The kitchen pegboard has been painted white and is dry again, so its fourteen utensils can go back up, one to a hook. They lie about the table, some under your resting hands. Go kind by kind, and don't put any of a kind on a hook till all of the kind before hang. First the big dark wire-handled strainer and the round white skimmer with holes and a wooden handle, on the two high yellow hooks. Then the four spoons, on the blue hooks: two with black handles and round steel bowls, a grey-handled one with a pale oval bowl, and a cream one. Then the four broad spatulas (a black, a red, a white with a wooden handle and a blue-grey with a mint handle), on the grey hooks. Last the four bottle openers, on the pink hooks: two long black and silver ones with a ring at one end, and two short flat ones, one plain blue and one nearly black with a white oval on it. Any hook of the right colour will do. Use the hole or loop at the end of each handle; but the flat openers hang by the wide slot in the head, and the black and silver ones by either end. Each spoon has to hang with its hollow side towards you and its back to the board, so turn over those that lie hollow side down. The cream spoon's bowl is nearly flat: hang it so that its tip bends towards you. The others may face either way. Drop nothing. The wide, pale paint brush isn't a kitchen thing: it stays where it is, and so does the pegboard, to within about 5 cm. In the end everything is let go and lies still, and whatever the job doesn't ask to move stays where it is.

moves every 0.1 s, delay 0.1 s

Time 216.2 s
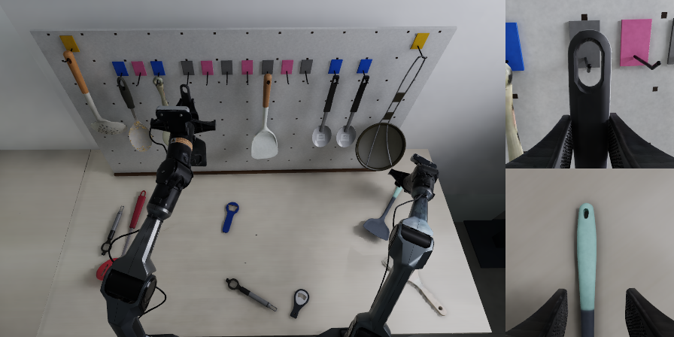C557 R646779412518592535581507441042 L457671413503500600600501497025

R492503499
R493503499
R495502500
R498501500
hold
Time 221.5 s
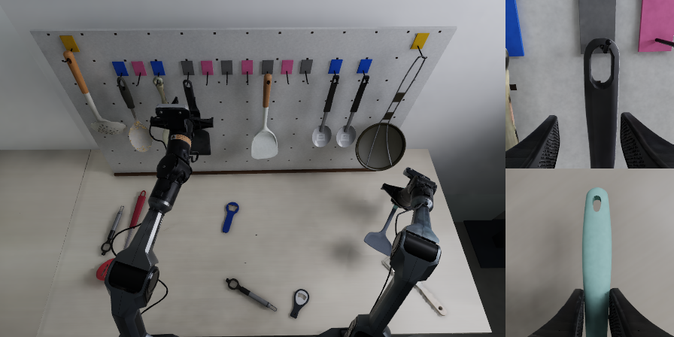C557 R632776393509595530583509446019 L455676418501500600600501499043

R452454465521489497490 L489515441492498505500
R451452472525488494490 L481523437489496507500
R451451480527488492490 L471538439483493511500
R450451484527488490490 L465550442479492512500
R451451489527488489490 L460563452474491513500
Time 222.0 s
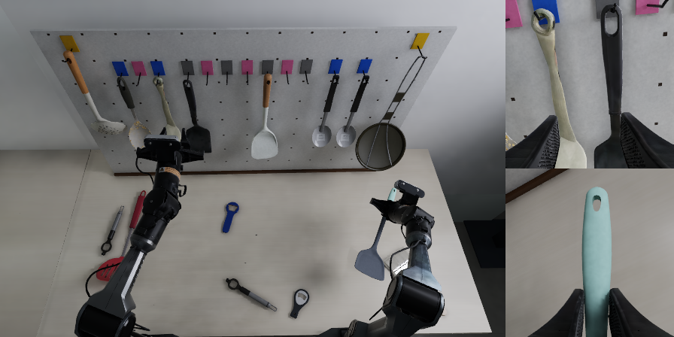C557 R610751377506578563592519467019 L447683390496514599599511503043

R453451491527489489490 L458570459472491513500
R454450495527489489490 L457575468469491513500
R454449497527489489490 L455577475468491512500
R453447500527489490490 L456577482467492510500
R452446503527489491490 L458576486467492508500
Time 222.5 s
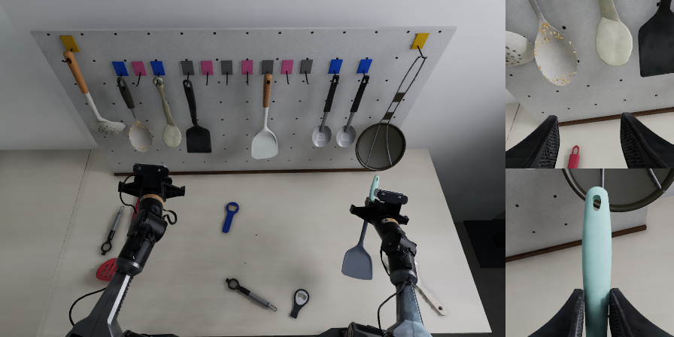C557 R591730374502550586598515489019 L432707378482546587596526506043

R451444507527489492490 L460577492466493505505
R450442510527489493490 L462580496465494503505
R449441515527491495490 L463580502465495500500
R449437520527492496490 L465577506466496497500
R450436528527496497490 L466576512468498493500
